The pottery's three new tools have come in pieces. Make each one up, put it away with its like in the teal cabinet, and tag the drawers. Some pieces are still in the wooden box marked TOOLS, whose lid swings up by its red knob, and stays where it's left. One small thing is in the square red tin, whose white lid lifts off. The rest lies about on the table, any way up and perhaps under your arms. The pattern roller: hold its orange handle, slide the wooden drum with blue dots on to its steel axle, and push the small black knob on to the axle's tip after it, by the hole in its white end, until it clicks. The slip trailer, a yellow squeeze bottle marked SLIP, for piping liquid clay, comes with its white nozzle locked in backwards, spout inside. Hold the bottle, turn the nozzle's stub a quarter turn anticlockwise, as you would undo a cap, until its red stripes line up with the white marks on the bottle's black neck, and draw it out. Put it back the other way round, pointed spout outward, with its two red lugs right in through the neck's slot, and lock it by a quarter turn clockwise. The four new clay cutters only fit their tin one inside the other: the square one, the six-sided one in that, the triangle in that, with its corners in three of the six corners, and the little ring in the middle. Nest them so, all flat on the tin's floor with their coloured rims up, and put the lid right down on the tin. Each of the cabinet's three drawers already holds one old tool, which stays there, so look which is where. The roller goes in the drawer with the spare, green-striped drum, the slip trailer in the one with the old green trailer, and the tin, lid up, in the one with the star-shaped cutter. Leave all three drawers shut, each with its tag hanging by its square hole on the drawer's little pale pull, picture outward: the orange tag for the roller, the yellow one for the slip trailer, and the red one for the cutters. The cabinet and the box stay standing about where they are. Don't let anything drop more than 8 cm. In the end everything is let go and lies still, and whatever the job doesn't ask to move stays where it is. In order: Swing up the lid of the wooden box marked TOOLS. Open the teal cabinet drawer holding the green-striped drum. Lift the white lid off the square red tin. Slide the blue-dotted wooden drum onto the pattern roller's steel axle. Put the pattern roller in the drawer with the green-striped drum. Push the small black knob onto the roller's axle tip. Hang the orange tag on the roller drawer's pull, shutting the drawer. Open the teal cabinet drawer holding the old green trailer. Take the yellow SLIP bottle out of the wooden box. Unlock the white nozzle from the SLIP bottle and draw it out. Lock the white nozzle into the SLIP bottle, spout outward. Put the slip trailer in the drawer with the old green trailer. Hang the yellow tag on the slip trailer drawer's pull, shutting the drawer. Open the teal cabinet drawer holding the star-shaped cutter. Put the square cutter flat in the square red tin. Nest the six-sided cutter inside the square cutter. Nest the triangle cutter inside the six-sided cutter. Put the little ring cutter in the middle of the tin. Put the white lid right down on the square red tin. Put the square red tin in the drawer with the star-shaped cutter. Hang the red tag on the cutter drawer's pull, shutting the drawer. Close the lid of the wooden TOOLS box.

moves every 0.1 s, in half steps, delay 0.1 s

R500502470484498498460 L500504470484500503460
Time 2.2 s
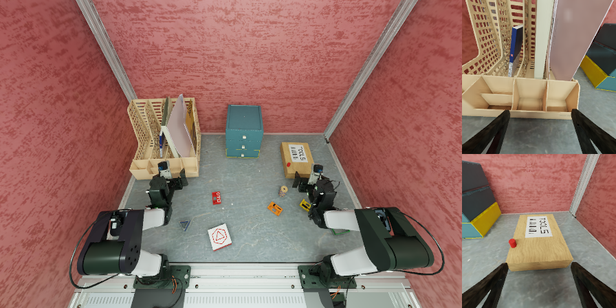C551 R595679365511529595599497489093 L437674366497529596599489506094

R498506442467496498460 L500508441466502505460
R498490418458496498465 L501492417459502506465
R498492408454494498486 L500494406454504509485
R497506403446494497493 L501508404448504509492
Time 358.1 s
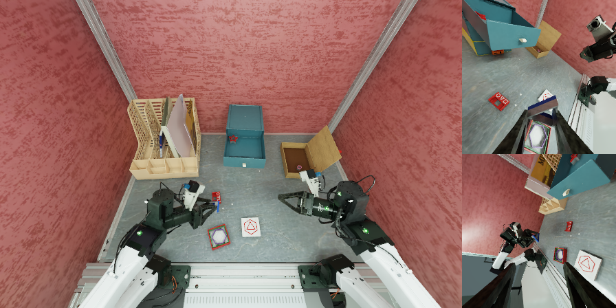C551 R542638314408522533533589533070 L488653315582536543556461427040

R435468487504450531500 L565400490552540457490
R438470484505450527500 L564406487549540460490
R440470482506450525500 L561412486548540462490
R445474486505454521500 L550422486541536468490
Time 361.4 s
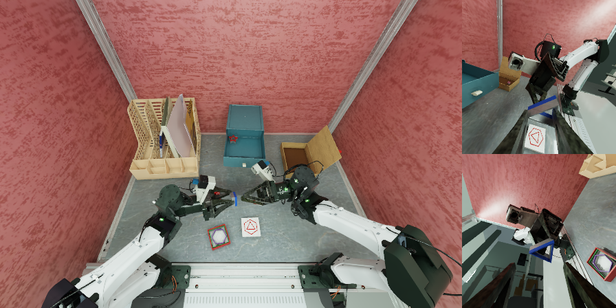C551 R512636312402501482496595531070 L504637314598499517517476404040

R476502502492500499500
R477502498494500500500
R478504496494500498500
R477508498492500497500
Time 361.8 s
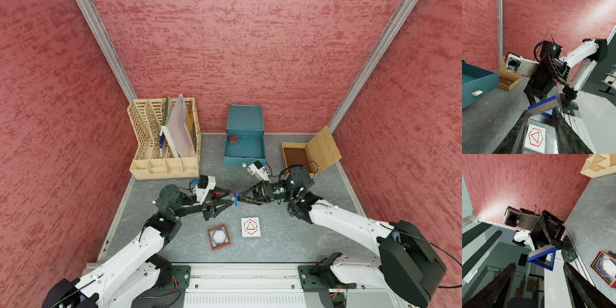C551 R509635312402500482495595531070 L504637314598499517517476404040

R479508499492500497500
R485510501492500497500
R490510503492500497500
R493510502492500497500
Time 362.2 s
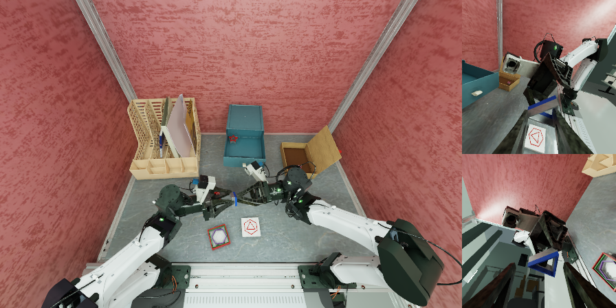C551 R506635312402500482495595531070 L504637314598499517517476404040

R493508502492498497500
R496508501494498498500
R496506501494498498500
R497504497
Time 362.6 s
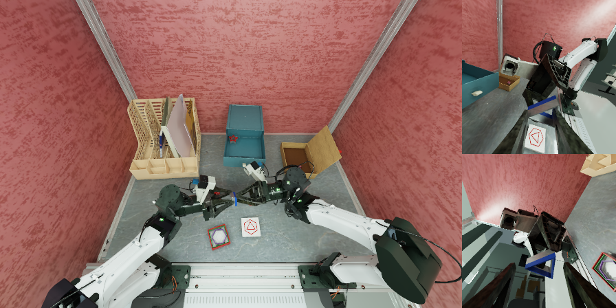C551 R506636312402501483496596529070 L504637314598499517517476404040

hold
hold
hold
hold
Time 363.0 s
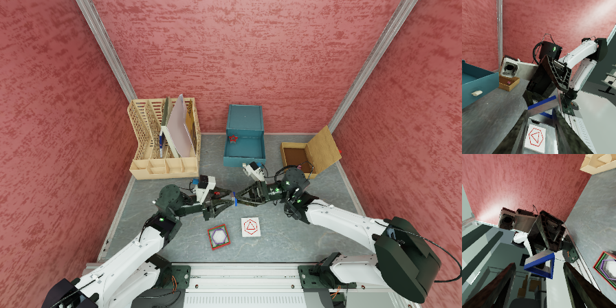C551 R506636312402501482496596528070 L504637314598499517517476404040

R502500501500500500460
R502500501500500500460
R500500500500500500460
R502502501500500500461
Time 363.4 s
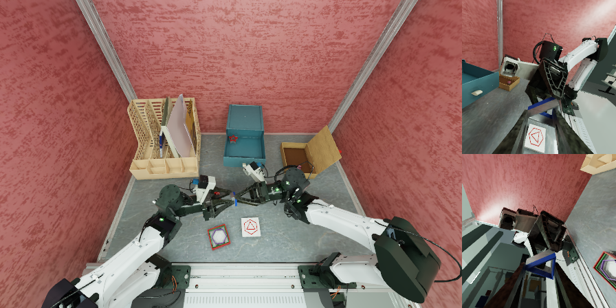C551 R506636312402501482496596528040 L504637315598500517517476404040

R502502501500500500461
R500502500500500500461
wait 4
L500498500501500498517
L500500500501500498517
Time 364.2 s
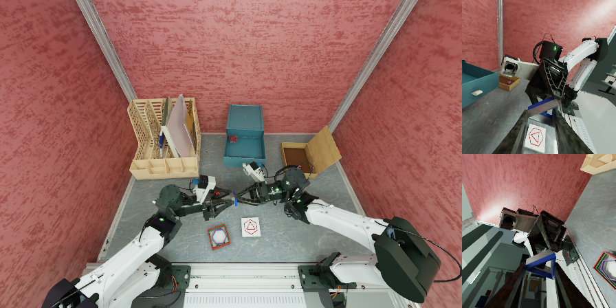C551 R506636312402501482495596528040 L504637315598500517517476404040

L500500500501500498515
L500504500
L500508500
L500510500
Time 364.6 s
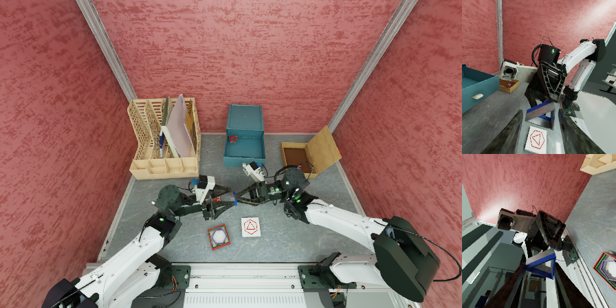C551 R505636312402501482495596528040 L504635314598498517516479404055

L487512495
L477514492495502502500
L471514487494504504500
L478516485494504504500
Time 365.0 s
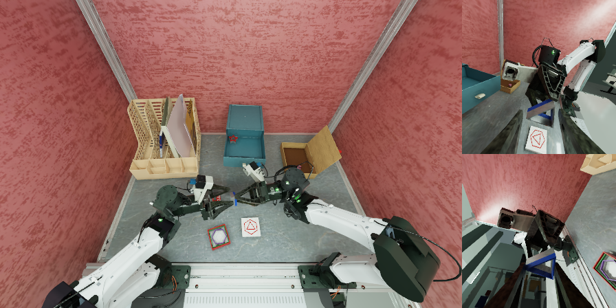C551 R505636312402501482495596528040 L503635315598497518517479404055

L481520487492506504500
L485524488492504505500
L481524493492502505500
L480520491492502504500
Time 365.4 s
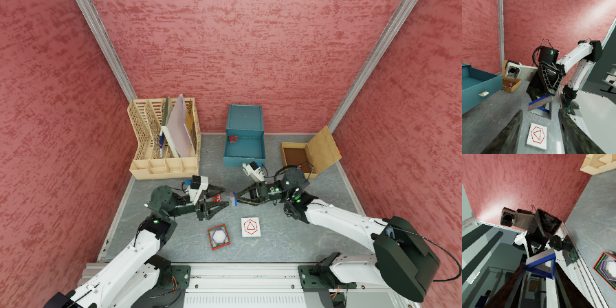C551 R505636312402501482495596528040 L500634314598497518517479404055

L479520492492502504500
L482522491492502504500
L488522491492502504500
L495520492492504504500
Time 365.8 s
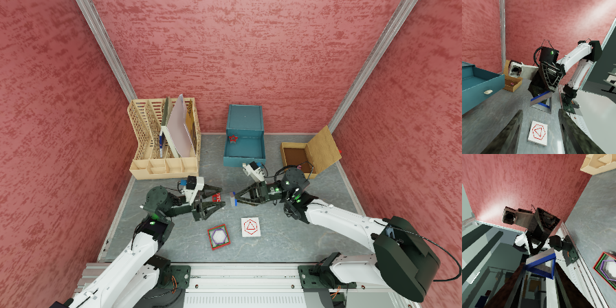C551 R505636312402501482495596528040 L497634314598497519518480404055

L498520493490504503500
L498520495490502503500
L497520497492502504500
L497520497492502504500
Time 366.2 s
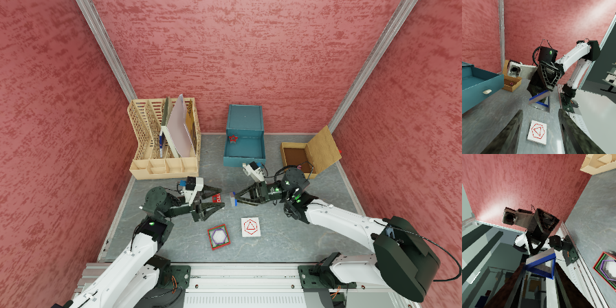C551 R505636312402501482496596528040 L496634313598498518517480404055

L499518497493500502500
L499512497
L501506498
hold
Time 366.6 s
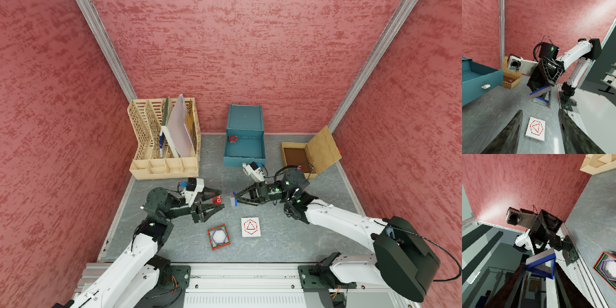C551 R506637312402501482496596528040 L496637313598499518517476404055

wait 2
R496528501499508485490 L488514504490490505500
R489558500496516471490 L474530507477478511500
R486576493499520457490 L455534507473466516500
R483586487502518448490 L443536509472456519500
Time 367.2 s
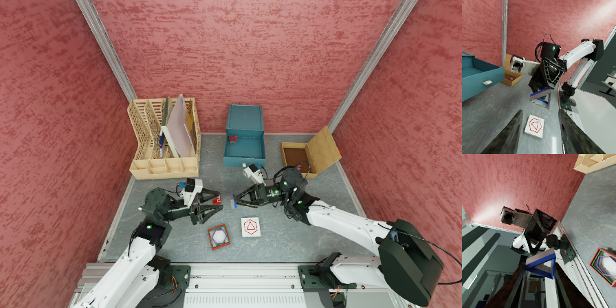C551 R505640311401507484503596526040 L494638312598502522521473406055

R485582488506514443490 L437536509471454521500
R487574489511510440490 L438532507470454523500
R494568487514504439490 L436528506470454525500
R499566485514498439490 L436526500471456526500
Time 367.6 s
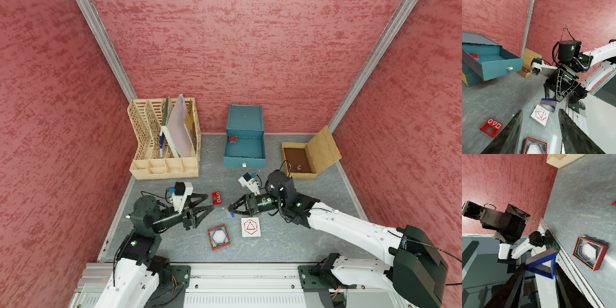C551 R502651307406533489529592527040 L485640312590513543544466417055

R499566485516494440490 L433522497473458526500
R498570487516490438490 L433522497473458528500
R500570487516486440490 L432518494474460529500
R502562488517484442490 L433516492476462530500
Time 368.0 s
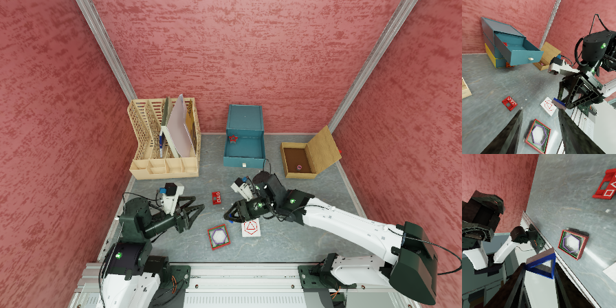C551 R500658303419557489550578536040 L475642312576529558565462434055

R504556489516480444490 L431514492478462532500
R505552487516478446490 L433512490478464532500
R506550489516474446490 L431512490475466533500
R509550488515472448490 L428514493473464533500
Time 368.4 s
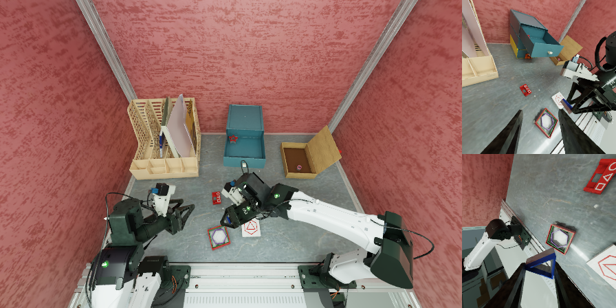C551 R499664301437576487563561548040 L466642311559544568581466452055

R511548487515470448490 L428514493471466534500
R512546485515470448490 L429514491471468534500
R514544486512468449490 L427510490470470536500
R516544487512466449490 L425510490470470536500
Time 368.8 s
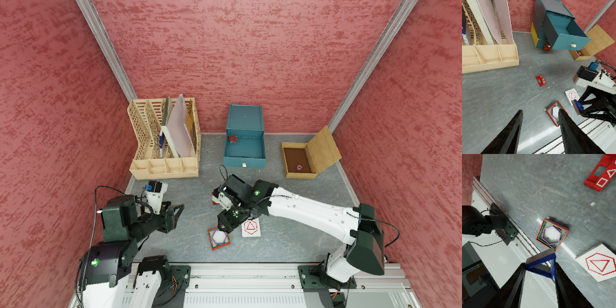C551 R497669299457589485566542562040 L456644311539561569592473472055

R517544487510466448490 L429506491470472536500
R520542486510464448490 L431504492471474534500
R518540485510464450490 L433500492471476532500
R517542487507462451490 L434500495471478532500
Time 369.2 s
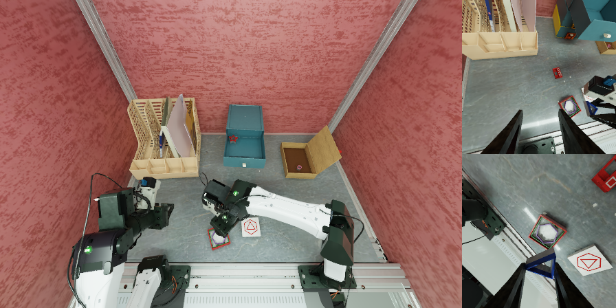C551 R495673298478597486561525575040 L447644311519576562598484488055

R510546489508466456490 L440498495475482527500
R507548492506470462490 L451498495479486522500
R507544492505476468490 L462496494485490518500
R513540494503482474490 L477494494491496514500
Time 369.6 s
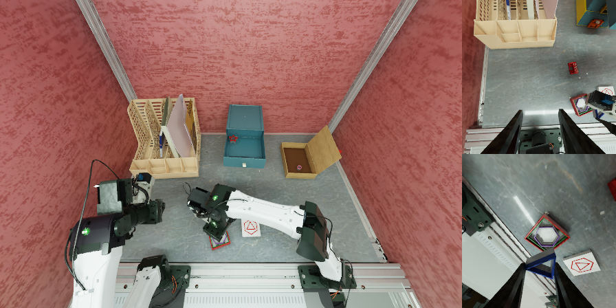C551 R492679297495599488551513585040 L439645311505585553600494499055

R516534497501488479490 L484492496495498509500
R516532497500492483490 L491492497498498506500
R513530498499494485490 L492492499
R510532497498496487490 L493492502
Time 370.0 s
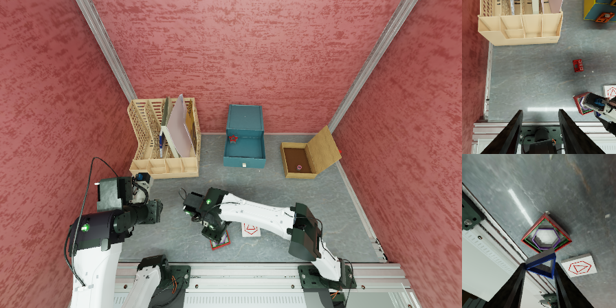C551 R492682296501599489547509588040 L438645310502586550600497500055

R508534495498496487490 L493492502
R508536495498496487490 L495492502
R508532496498496487490 L497496501
R508528496498496489490
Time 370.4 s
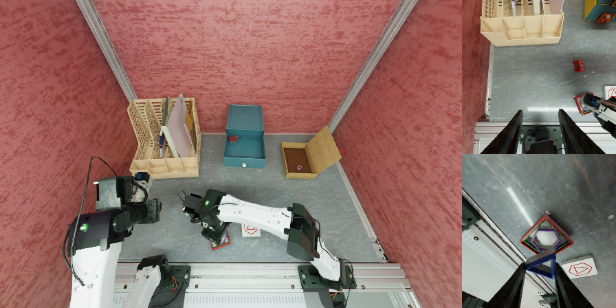C551 R492684296502599489546508588040 L437644310501586551600498501055

R510524497500496489490
R509520499499498491490
R510518497499498491490
R510518497499498491490
R510518497499498491490
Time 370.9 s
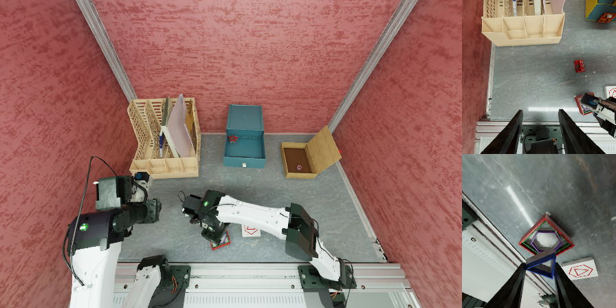C551 R492686296503599489546508589040 L437644310501586551600499501055

R510514497499498491490
R508506496498500493490
R505498498
R502494501
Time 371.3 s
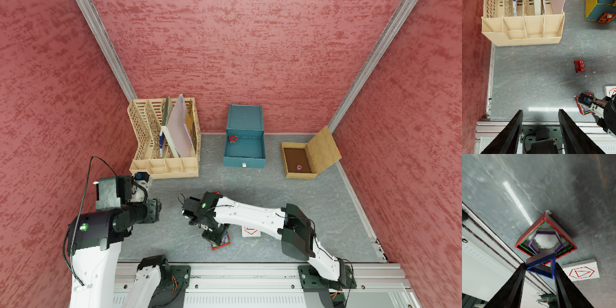C551 R493688296507599489545507589040 L437644310501586551600499501055

R497492501
R497496501
hold
hold
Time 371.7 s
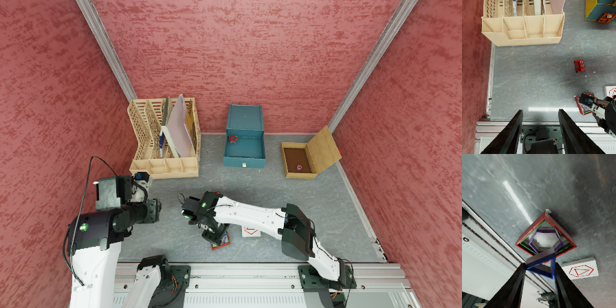C551 R494688296508599489545507589040 L437644310501586551600499501055

hold
R497506497
R496510494502500501490
R494514493
R493518495
R495520502
R497524508
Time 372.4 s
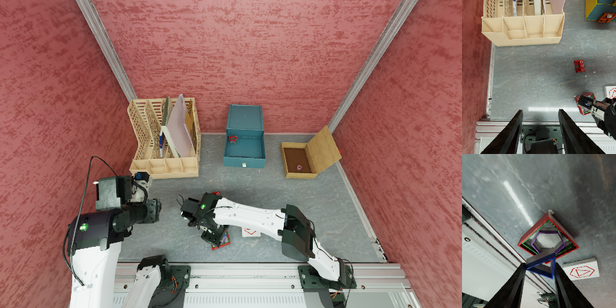C551 R493688295507599489544506589040 L437644310501586551600499501055

R500526511
R501522509
R501518509
R502514507
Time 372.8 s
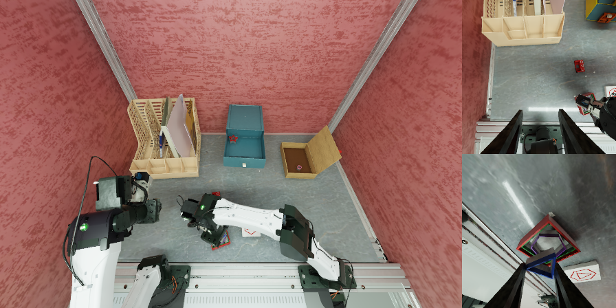C551 R492689295508599489544506590040 L437644310501586551600499501055

R502514507
R502512507
R502512507
R502510505
R501508503
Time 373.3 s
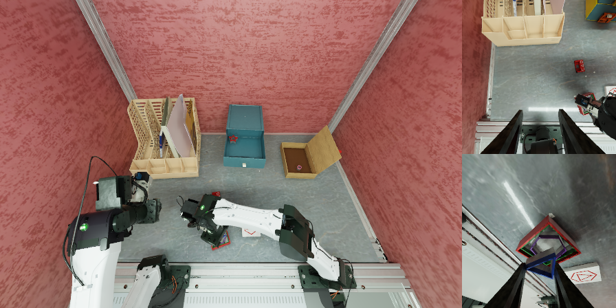C551 R492690295508599489544506590040 L437644310501586551600499501055

R501504503
hold
hold
hold
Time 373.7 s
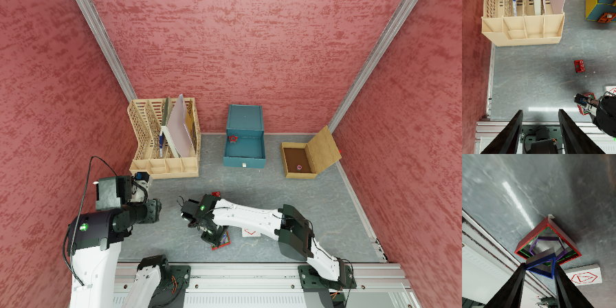C551 R492691295508599490544506589040 L437644310501586551600499501055

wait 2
R499502502
R499504504
R500506506
R500508506
R498506506
R498508506
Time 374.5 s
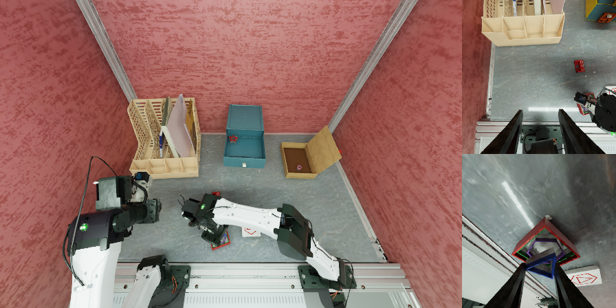C551 R493692296508599489545506589040 L437644310501586551600499501055

R498508506
R498508506
R498506506
R496504505
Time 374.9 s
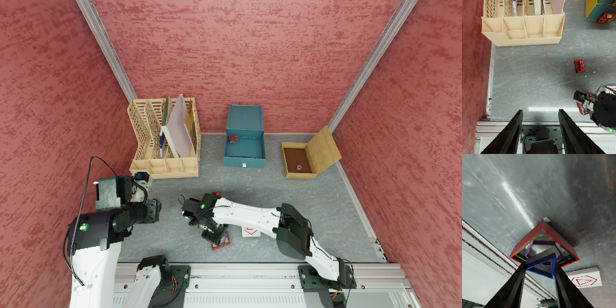C551 R492693297508599489546506589040 L437644310501586551600499501055

R494504504
R493502506
R492500505
R492502505
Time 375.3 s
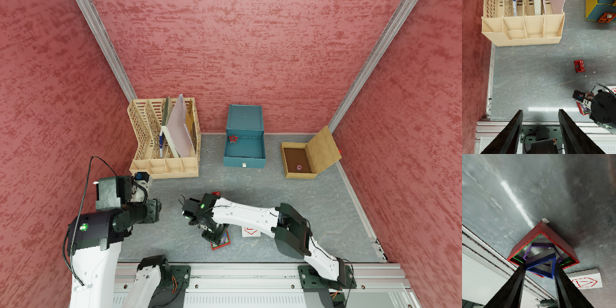C551 R493694297509599489546506589040 L437644310501586551600499501055

R492504505
R492506505
R492510504
R493514502
R495514502
R497514501
R497514501
R497514501
R497514501
R497514501
R497514501
R497514501
R497514501
R497514501
R497514501
R497514501
R497514501
R500506500501500498490
R504498499
R504490501
R499484502
R497476503
R494470504
R497474503
R502482501
R509480493
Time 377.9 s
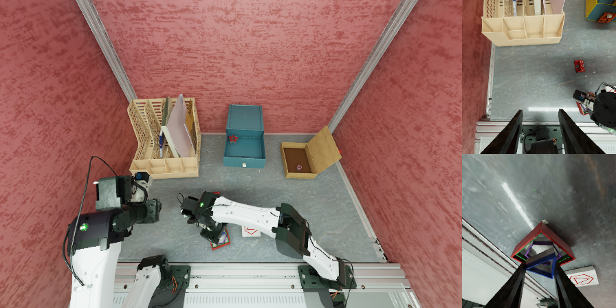C551 R492692298508599490545505589040 L437644310501586551600499501055

R511472487
R510464484
R511454483501500503490
R507462486
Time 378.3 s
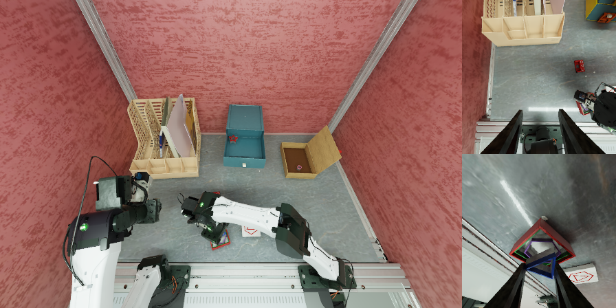C551 R493691297510599489546505589040 L437644310501586551600499501055

R505468487
R502474488
R498472489502500507490
R493468491501500509490
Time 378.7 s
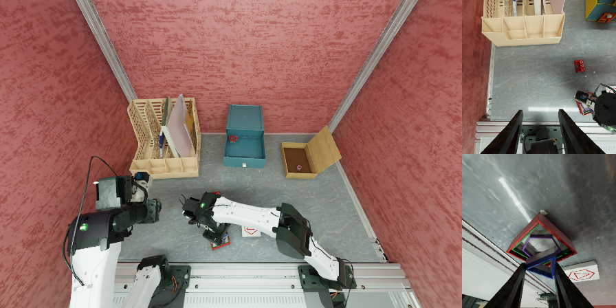C551 R495692297512599488546505589040 L437644310501586551600499501055

R490464492502500511490
R490464492503500510490
R490464492503500510490
R490462492503500510490
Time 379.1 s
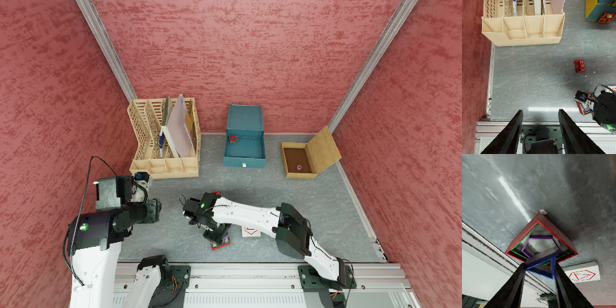C551 R495692297512599488546505589040 L437644310501586551600499501055

R492466493503498510490
R493476495502500507490
R496490499
hold
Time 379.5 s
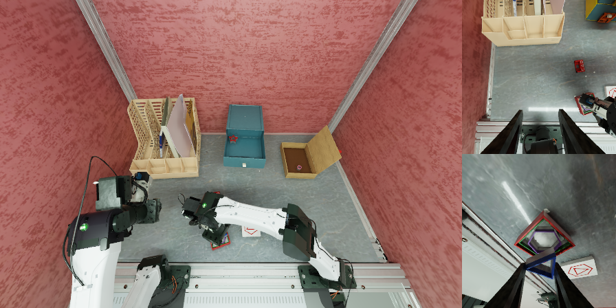C551 R494687296508599490546505589040 L437644310501586551600499501055

R500506500
R500506500
R500506500
R500506500
R500506500
R500506500
R500506500
R500506500
R500506500
R497510497
R494514493
R491518490500498500490
R491518490
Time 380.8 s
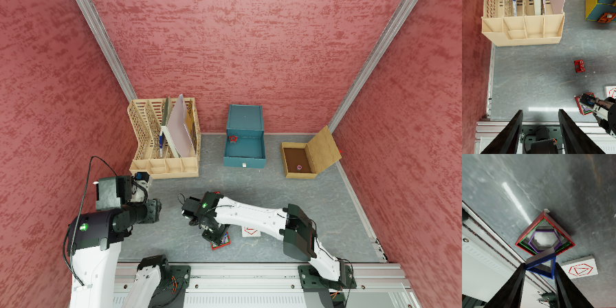C551 R494687296507599490546505589040 L437644310501586551600499501055

R494518498
R499520504
R501522509
R502524511
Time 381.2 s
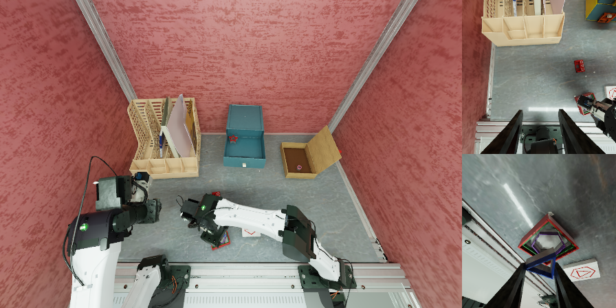C551 R492688295506599491545505589040 L437644310501586551600499501055

R503522510
R504520506
R505516504
R507514505
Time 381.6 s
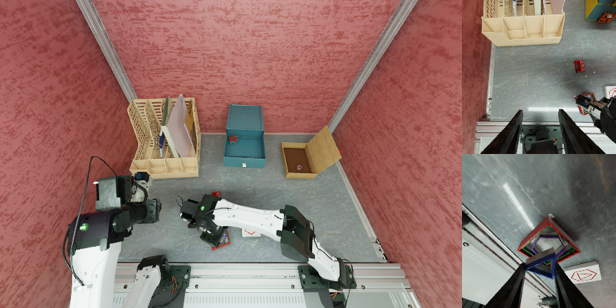C551 R492689295506599491545505589040 L437644310501586551600499501055

R507514505
R507514505
R505512504
R505510504
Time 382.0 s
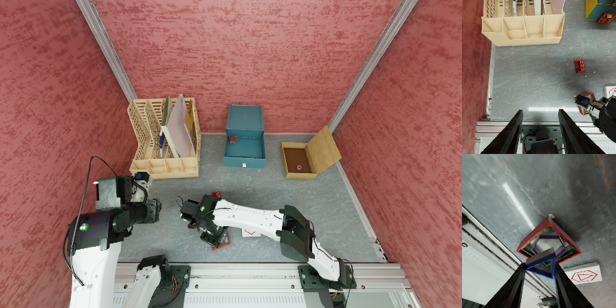C551 R492690295507599491545505589040 L437644310501586551600499501055

R503506503
hold
hold
hold
